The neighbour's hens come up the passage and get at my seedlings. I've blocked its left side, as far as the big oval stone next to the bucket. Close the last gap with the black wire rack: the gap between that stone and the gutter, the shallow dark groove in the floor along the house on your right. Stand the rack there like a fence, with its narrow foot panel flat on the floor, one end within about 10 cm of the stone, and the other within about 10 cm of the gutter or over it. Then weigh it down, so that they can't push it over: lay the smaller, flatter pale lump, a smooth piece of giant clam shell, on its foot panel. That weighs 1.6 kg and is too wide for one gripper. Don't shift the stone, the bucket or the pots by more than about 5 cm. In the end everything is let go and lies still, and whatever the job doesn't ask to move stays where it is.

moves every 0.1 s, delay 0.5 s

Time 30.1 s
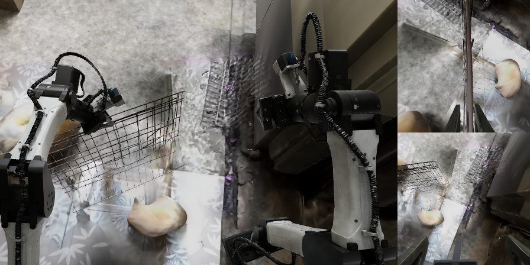C566 R571660335487589544595499530094 L470731351558581512540484410017

L500520491495505505490
L500520491496505505490
L499520491496504505490
L498519490496504505490
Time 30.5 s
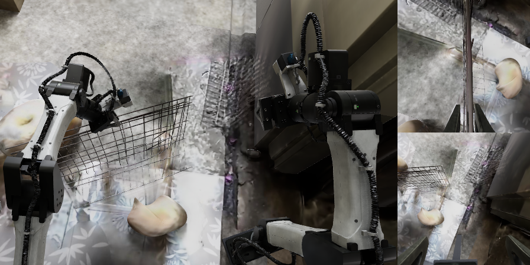C566 R571660335487589544595499530094 L475734352558581508535484408017

L498520490496504505490
L498519491496503505490
L498519491496503505490
L498518491497503505490
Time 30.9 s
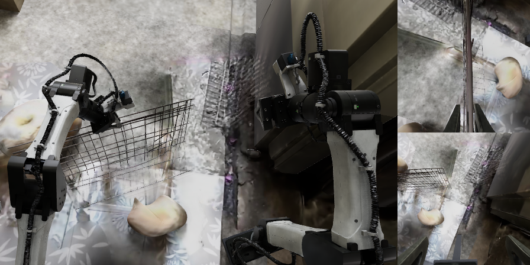C566 R571660335487589544595499530094 L476737352558581507534484407017

L497517491497503505490
L497517491497503505490
L497517491496503505490
L497516491496503504490
